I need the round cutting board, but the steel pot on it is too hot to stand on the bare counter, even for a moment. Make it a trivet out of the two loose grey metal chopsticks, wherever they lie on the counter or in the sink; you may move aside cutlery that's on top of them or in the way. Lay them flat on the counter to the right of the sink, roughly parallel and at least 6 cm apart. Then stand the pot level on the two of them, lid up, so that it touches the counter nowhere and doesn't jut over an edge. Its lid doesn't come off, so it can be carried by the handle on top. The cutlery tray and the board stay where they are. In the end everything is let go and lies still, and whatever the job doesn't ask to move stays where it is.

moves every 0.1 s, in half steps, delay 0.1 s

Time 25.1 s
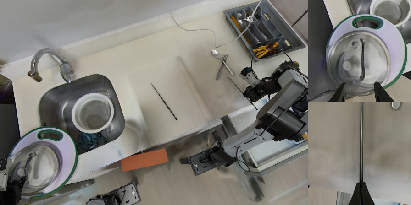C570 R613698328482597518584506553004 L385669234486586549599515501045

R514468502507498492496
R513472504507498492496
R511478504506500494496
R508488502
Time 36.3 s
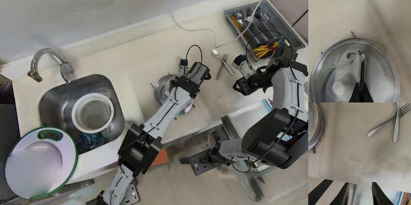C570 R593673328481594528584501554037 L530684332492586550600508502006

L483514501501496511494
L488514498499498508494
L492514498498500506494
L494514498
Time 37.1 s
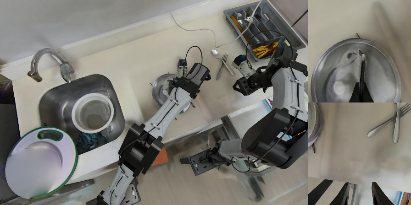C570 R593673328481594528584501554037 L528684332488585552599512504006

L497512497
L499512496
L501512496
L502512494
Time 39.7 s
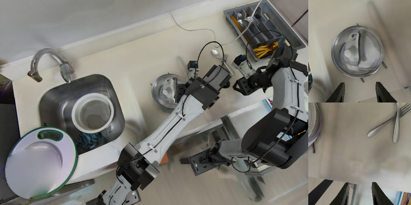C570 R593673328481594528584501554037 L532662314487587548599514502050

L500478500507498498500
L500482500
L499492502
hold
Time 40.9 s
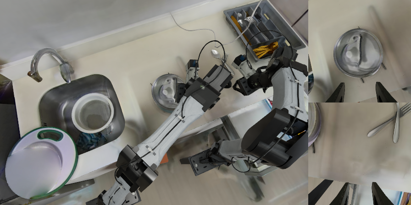C570 R593673328481594528584501554037 L532659314487585550599513504050

hold
hold
hold
hold
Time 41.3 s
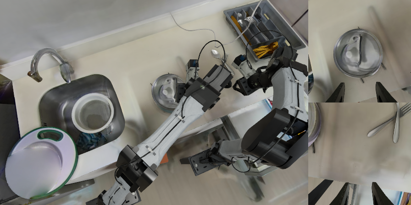C570 R593673328481594528584501554037 L532659314487585551599513504050

done
